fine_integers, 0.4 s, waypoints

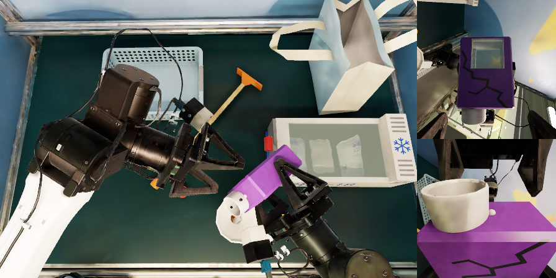R 231 -98 352, 82 57 0, 25 -35 90, 80. L 233 -17 387, -28 -91 -31, 24 -38 89, 92. Camera 150 -1 853, 29 1 -96, 0 -100 -1
23139,-9776,35164,12966,15253,19273,7981,23267,-1686,38655,19118,418,-4390,9185

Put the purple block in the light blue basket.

23169,-9825,35170,12974,15240,19234,3917,22021,-5192,37180,19041,130,-4550,9220
